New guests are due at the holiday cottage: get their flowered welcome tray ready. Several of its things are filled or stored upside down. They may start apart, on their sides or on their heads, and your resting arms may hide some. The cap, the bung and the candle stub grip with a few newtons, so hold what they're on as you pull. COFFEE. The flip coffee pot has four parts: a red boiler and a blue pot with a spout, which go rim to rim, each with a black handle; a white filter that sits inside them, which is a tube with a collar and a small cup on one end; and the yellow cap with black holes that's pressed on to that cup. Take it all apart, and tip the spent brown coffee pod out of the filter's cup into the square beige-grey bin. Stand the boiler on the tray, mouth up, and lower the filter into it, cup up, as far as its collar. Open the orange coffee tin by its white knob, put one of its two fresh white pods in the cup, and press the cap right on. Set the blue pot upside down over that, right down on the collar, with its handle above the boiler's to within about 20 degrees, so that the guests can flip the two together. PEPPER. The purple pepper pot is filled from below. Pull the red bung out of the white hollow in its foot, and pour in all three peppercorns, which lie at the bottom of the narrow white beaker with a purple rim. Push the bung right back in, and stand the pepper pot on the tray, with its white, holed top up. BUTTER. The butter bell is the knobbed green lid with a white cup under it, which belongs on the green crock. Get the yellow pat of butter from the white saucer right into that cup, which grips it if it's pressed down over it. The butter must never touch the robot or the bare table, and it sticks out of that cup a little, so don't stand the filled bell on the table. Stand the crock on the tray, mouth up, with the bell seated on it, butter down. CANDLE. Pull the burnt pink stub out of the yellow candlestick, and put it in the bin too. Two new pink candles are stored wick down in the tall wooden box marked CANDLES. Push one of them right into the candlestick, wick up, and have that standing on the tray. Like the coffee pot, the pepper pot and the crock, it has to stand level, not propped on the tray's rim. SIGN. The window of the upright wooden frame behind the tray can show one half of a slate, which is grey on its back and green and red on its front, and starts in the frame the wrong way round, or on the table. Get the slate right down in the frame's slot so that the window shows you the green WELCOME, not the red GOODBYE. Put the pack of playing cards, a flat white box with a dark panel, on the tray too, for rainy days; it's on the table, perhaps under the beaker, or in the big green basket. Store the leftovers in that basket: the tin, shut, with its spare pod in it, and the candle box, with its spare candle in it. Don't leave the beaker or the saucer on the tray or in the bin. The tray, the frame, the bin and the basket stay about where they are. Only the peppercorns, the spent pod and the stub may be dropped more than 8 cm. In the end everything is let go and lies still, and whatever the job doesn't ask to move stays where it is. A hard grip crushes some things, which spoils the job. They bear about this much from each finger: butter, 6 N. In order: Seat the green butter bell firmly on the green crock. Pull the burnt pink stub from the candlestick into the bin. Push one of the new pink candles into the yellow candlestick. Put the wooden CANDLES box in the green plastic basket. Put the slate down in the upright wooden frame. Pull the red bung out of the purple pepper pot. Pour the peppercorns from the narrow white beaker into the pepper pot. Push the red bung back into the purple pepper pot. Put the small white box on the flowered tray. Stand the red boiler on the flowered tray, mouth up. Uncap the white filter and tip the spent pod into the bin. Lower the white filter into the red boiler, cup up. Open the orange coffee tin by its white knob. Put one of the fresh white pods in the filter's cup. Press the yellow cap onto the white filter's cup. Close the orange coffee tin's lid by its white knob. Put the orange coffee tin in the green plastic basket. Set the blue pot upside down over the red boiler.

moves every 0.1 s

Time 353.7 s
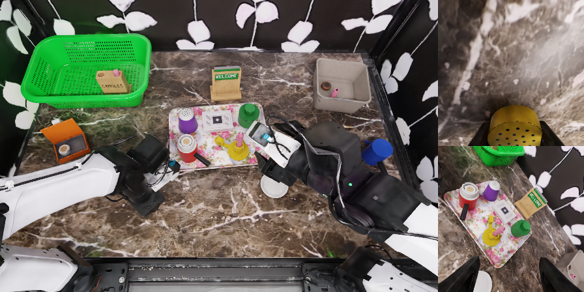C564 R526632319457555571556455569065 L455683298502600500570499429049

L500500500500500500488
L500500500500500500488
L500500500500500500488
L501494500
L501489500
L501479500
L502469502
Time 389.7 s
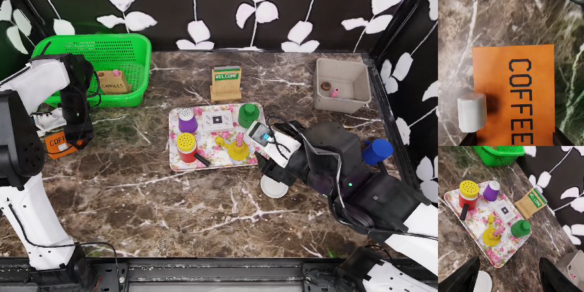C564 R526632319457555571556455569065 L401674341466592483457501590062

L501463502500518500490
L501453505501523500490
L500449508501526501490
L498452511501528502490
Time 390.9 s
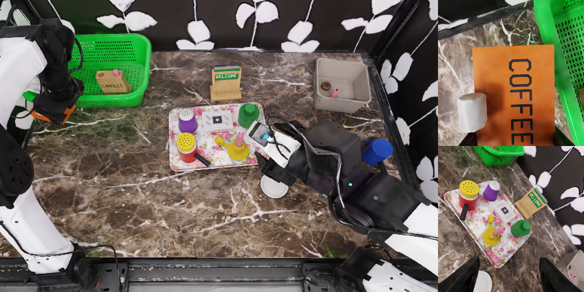C564 R526632319457555571556455569065 L400652350465594505530506595062

L489479536508530501490
L489482537508530501490
L489483539508530501490
L490485541508530501490
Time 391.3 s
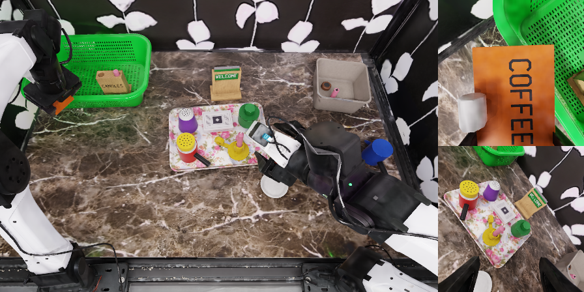C564 R526632319457555571556455569065 L398649355470594514555505584062

L490489542508530501490
L489495543507530501490
L488499544506530501490
L488501546507531501490
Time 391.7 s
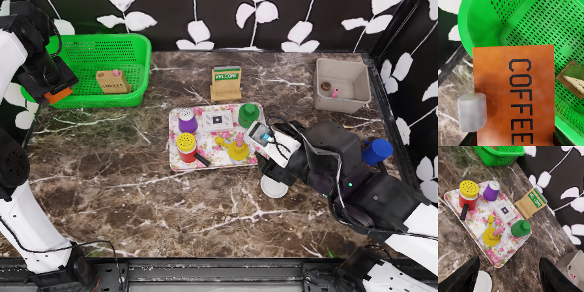C564 R526632319457555571556455569065 L395649363476595521575504566062

L488501548508531501490
L488502549509531500490
L487504551509531500490
L486507553510531500490
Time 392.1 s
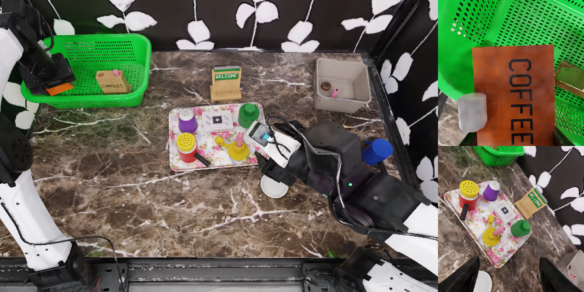C564 R526632319457555571556455569065 L391653372485595526590502544062

L487510553510531500490
L487514553510530500490
L487516552510529500490
L489521546509525500490
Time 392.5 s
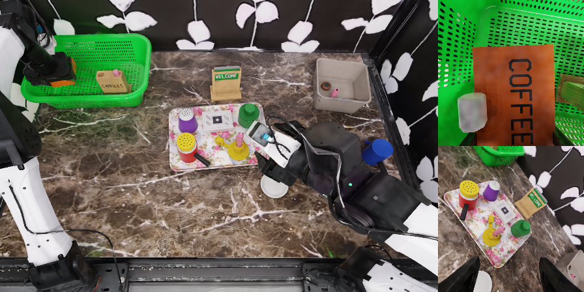C564 R526632319457555571556455569065 L387661384493595531598501520062

L491525540508520500490
L495527532508515500490
L496524528508510500490
L496518526510507500490
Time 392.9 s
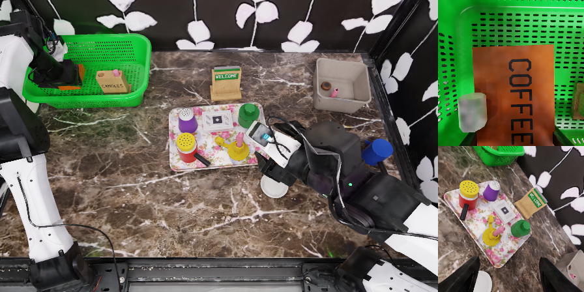C564 R526632319457555571556455569065 L386671388497596529600500507062

L496514525511504500490
L496514523510503500490
L496512521510503500490
L496509521510503500490
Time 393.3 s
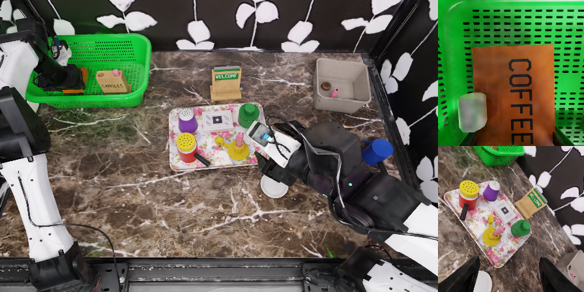C564 R526632319457555571556455569065 L386677389498596530600501506062

L496507520510502499490
L496504521510502499490
L496504521510502499490
L496507520510502500490
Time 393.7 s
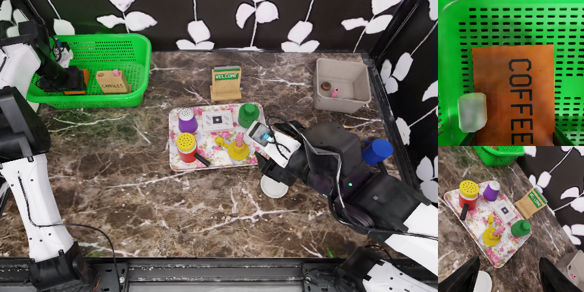C564 R526632319457555571556455569065 L386679389498595531600501506062

L496509518509502499490
L496507517508502499490
L496501517508502500490
L497501517508502500490
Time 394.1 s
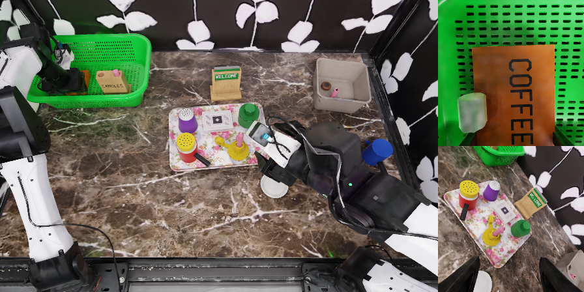C564 R526632319457555571556455569065 L386680390498595531600500506062

L497501517508502499490
L496501517508502499490
L497501515507502500490
L497500512506501500490
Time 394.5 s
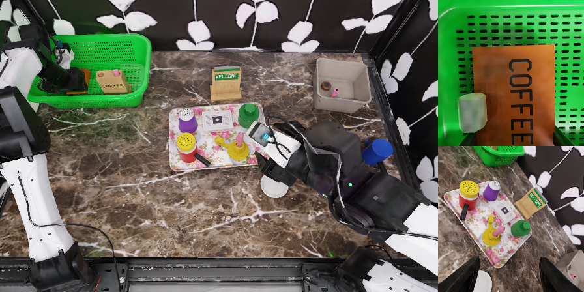C564 R526632319457555571556455569065 L385681392499594535600500505062

L498499508504501500490
L499498505
L500498503
L500498501
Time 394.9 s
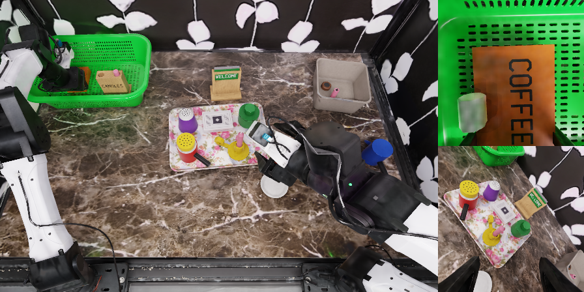C564 R527632319457555571556455569065 L385681394499593537600499504062

L499498501
L500498500
hold
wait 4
R509501501498502501515 L500500500
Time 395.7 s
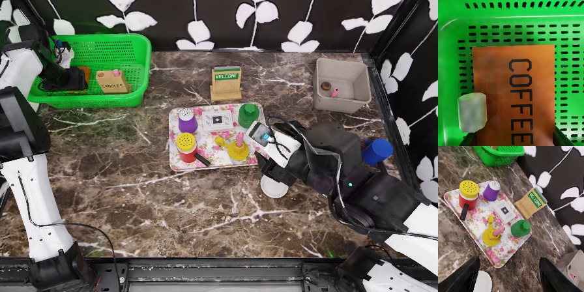C564 R527632319457555571556455569069 L385681394499593538600499504062

R518502501496504501515
R531504502493508502509 L500501500
R537506501491509502500 L500502500
R539510499489509502500 L500502500
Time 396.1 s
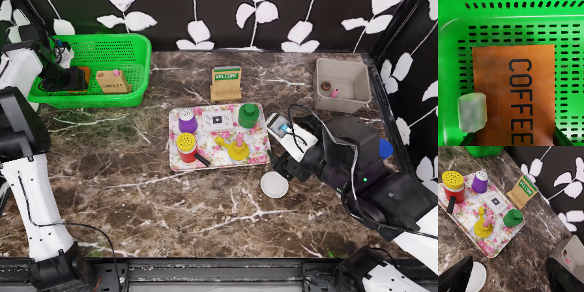C564 R537632322464558573564458564080 L385681394499593538600499504062

R538512498487509503500 L500503500
R537513497487508503500 L500504500500500500518
R536512497488508503500 L500505499500500500518
R534511498489507503500 L500504499499500500513
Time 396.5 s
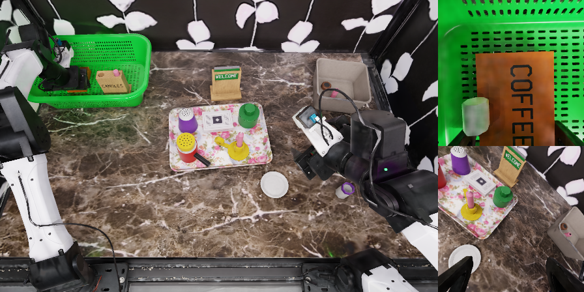C564 R552637323473566571575468558080 L385681395499592539600500504078

R533510498490506504500 L501506495
R533511499490506504500 L501502493497500499500
R532513499489505503500 L501498491497500499500
R531513499489505503500 L501491488497500499500
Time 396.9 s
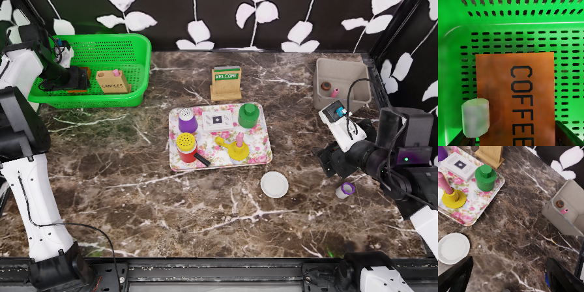C564 R566641324480572567583475551080 L385681395499592540600500504078

R531513500490505503500 L501483485497500499500
R531513500490505504500 L502474482
R531514500490505504500 L502465481
R531514501490505504500 L502470484
